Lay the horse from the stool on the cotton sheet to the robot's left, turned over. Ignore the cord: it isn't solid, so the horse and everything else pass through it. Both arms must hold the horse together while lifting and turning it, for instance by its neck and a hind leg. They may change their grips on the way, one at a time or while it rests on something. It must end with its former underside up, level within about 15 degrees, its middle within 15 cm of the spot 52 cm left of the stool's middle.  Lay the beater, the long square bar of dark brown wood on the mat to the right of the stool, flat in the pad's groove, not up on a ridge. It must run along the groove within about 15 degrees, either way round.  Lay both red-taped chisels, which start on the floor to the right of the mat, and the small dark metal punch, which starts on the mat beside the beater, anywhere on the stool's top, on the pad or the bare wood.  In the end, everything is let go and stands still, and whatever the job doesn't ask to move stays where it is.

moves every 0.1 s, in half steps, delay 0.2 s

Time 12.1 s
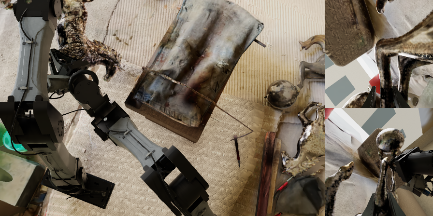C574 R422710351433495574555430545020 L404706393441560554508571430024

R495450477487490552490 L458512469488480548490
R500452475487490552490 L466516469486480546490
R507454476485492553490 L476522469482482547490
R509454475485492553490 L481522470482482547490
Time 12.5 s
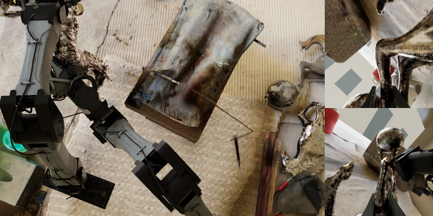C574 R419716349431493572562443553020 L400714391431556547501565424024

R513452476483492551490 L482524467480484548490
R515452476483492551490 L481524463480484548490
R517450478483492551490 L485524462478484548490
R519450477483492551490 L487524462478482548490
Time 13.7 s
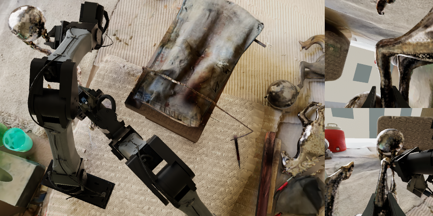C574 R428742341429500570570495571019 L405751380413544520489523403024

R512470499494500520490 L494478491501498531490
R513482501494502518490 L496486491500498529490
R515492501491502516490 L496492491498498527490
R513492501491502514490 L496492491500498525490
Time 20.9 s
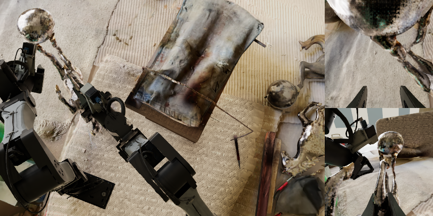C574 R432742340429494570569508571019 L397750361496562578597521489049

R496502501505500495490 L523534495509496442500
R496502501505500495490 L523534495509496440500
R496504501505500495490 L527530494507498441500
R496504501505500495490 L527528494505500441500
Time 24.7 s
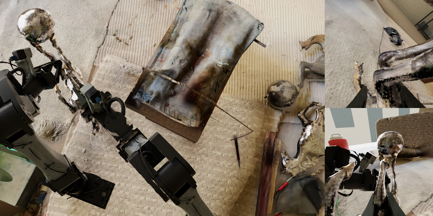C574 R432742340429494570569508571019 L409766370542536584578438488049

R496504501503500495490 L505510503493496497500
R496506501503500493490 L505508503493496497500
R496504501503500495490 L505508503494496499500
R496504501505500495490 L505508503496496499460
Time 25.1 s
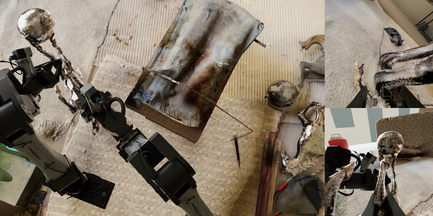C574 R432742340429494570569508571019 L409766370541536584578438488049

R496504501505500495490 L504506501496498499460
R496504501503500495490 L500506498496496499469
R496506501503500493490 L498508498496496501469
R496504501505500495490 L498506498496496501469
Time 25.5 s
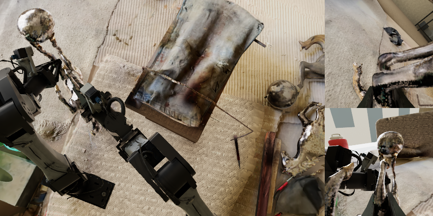C574 R432742341429494570570508571019 L410766371542536584578438488031

R496502501505500495490 L500506498
R496502501505500495490 L500506498
R496502501505500495490 L500506498
R496502501505500495490 L500506498
R496502501505500495490 L498506498
R496502501 L498506498
R496502501 L500506498
R496502501 L498506498
R498486500504500499490 L500498498498498500490
R498470500503498505490 L500488498500500500490
R496440499506496509490 L497478495500498502490
R493412497509494512490 L496466491
R493390497511492514490 L493458487502496500490
R489372496505486513490 L486448476499490496490
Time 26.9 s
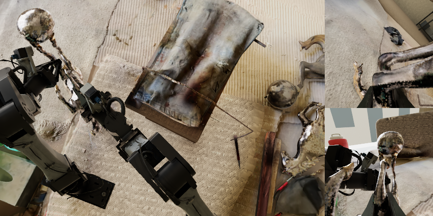C574 R432742340428496569569507572020 L410766370540539583579439491030

R484354493501478514490 L480438466494482493490
R486356493506480517490 L485438471499488494490
R488348501508478519490 L485428479503486493490
R493356504515486519490 L494430493510496491490
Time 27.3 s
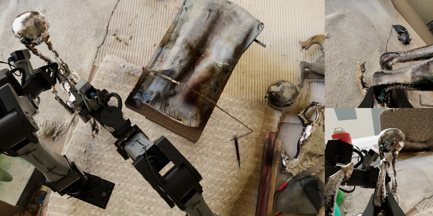C574 R430739339423506563563512576019 L406766365530550582580440507029

R489340507512482518490 L490420492508490490490
R491348504517486519490 L498422498514496491490
R495350505521490522490 L501418506521502491490
R494344512519486518490 L500418508516498490490
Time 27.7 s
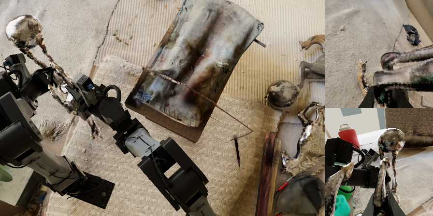C574 R428736340419511557558516580019 L403765362523556580579441519028

R494348512519488518490 L502422508516500490490
R498348509523490521490 L506416515522504491490
R499352504528496522490 L511414522529508493490
R501356504528498522490 L513420520527510492490
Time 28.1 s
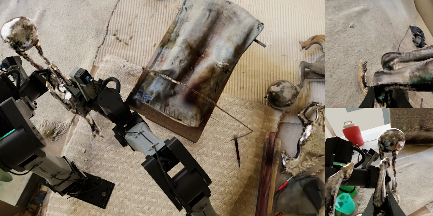C574 R427735341416514552554519582019 L401765361519559578577442526028

R501356504528498522490 L513422520527510492490
R495342515521488518490 L504414518521500491490
R497348513521490518490 L506420515520502489490
R494356520514484515490 L506432515512496489490
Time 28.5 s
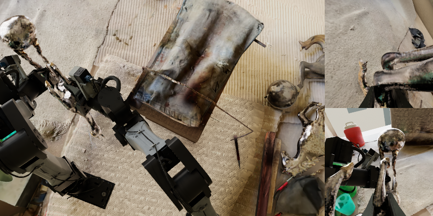C574 R426732341415514550552518584019 L400762361516558580576441527028

R495366530507480513490 L506448515506494488490
R494372538505474511490 L502458516501486487490
R496378544507470513490 L497458523503482493490
R499392548506468515490 L497468523501478496490
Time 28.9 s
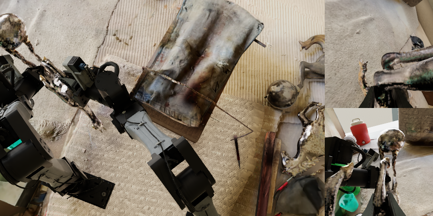C574 R425726346410520538542518589019 L398757361508560580569439539028

R500406543503466514490 L500482518497476497490
R502418534503464514490 L505494511497476497490
R504426528503464514490 L506500507498474498490
R506436517504462516490 L508506498498472498490
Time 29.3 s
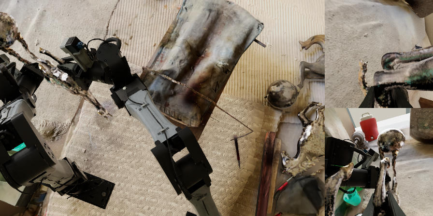C574 R424725353405522523528523593019 L396757362497564577561440552028

R506446507503460514490 L509516488496470499490
R505462497501458512490 L510528473494468499490
R506470490501458512490 L511534467492468500490
R505484487499466513490 L509534467492472500490
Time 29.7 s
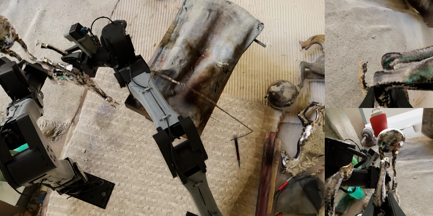C574 R426728358403523507513527595019 L397760361484567573552443564028

R503488485500474510490 L508528472494478501490
R500488484500480510490 L505522476496482501490
R499488486502482508490 L502518481498484500490
R497490488502486508490 L501514485498486500490
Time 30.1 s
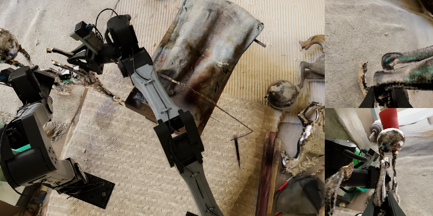C574 R428734358402521494501533594019 L398767355475571566544448573028

R496484491504488507490 L502510489500490500490
R497492488501490506490 L501514487498490498490
R497498488501490504490 L502518483496490499490
R497502488498490502490 L502520483495490497490
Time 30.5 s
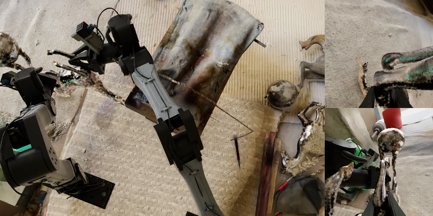C574 R428735358402520492499533594019 L398767355472571565543448574028

R497508488498490502490 L504524481495490497490
R499514488498490502490 L503526479493490497490
R499520488497490503490 L505530476493490497490
R499520488496492501490 L505530476491490496490
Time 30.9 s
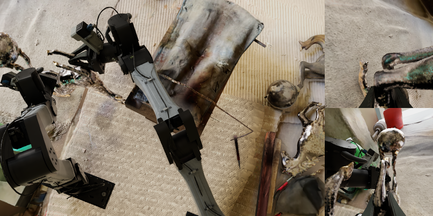C574 R428735358403520491498532595019 L398767355470570565541448575028

R499520488496492501490 L505530476491492496490
R497518488496492501490 L503530477491492496490
R497518488496492501490 L505530478491492496490
R497520488496492501490 L505530478491494496490
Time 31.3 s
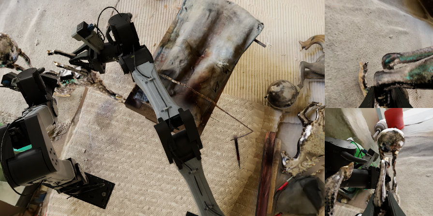C574 R428735358403520490497532595019 L398767355470570565541448575028

R497518488496494501490 L505530478491494496490
R497518488496494501490 L503530479491494496490
R499518488494494501490 L503530479491494496490
R500518490496494501490 L503530479493494495490
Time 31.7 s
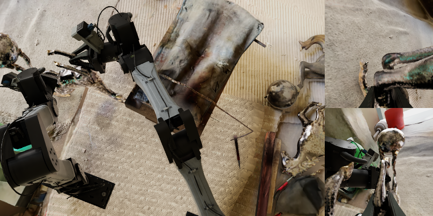C574 R428735358403520490496532595019 L398767355469570565541448575028

R500518490496496499490 L503530479492494494490
R500516492496496499490 L503530479490494494490
R501516494494496499490 L503530479490496494490
R501516494494498499490 L503530479490496494490
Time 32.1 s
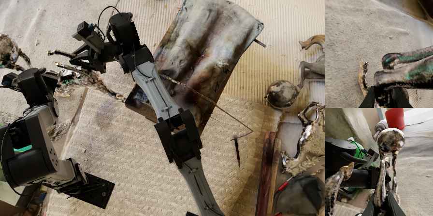C574 R429735358403519489496532595019 L398767354468570565541448575028

R501508496498498500490 L504518489495498497490
R500500500500500500490 L502506500500500500490
R500500500500500500528 L502506500
R500500500500500500528 L500508498
R500500502500502498521 L499508496
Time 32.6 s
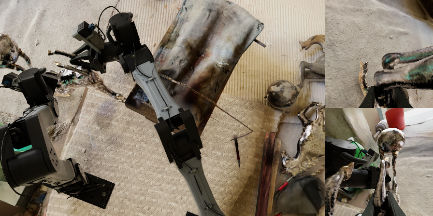C574 R429735358403519488495532595025 L398767354468569565541448575028

R500496508503506497500 L500508498
R498494509503506497500 L500508498
R497494507505506497500 L499508496
R507484515506512492500 L499508496
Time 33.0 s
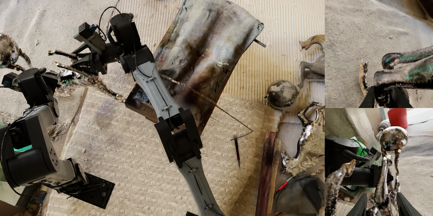C574 R429736357403518486493534594046 L398767354468569565541448575028

R519474522508520490500 L500508498
R536452524515530484500 L502508498
R552430529519538477500 L502508498
R560412519527542473500 L499508496
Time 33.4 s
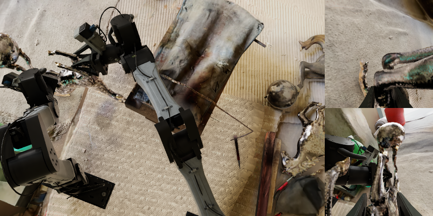C574 R431738357404526493503537593046 L398767355468569565541448575028

R565396516533546474500 L499508496
R567394505539548475500 L503508497
R565402497539548475500 L503506497
R554424484539550475500 L503508497
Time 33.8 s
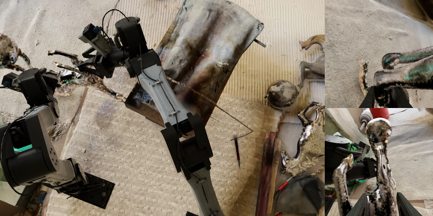C574 R440730355409540513526528592046 L398767355467569565540448575028

R546444475537552475500 L503508497
R528466463538552477506 L503506497
R515474460536550479506 L503506497
R518474479525540486500 L503506497
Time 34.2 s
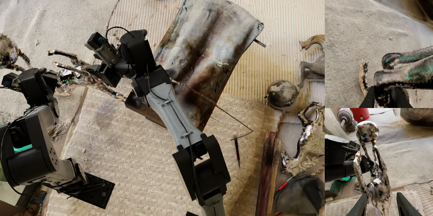C574 R445727348420546538546508588051 L398767355467569565540448575028

R519478492524540488500 L503506497
R518476498527540492500 L503506497
R517476494525538492500 L503506497
R513468493521532495500 L503506497
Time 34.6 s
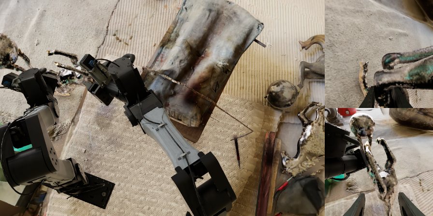C574 R444731343430548553558495581052 L398767355467569565540448575028

R515462501522530497500 L503506497
R516458507522528497500 L503506497
R515460505520526497500 L503506497
R513460503520524497500 L503506497
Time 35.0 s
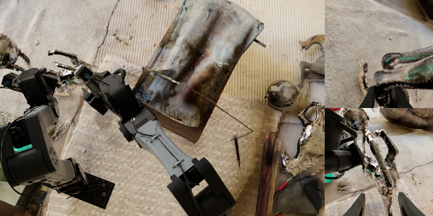C574 R444734341437549561564488576052 L398767355467569565540448575028

R513460503520524497500 L503506497
R511458504518522498500 L503506497
R513456505516518500500 L503506497
R514452509515514503500 L503506497
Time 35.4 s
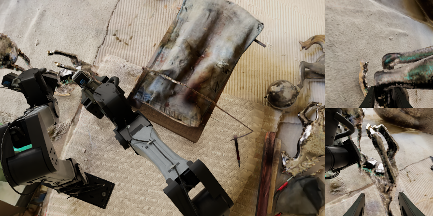C574 R443736339444549567569481570052 L398767355467569565540448575028

R514452509513512505500 L503506497
R512450508512510506500 L503506497
R512452506512508506500 L503506497
R509452504512508506500 L503506497
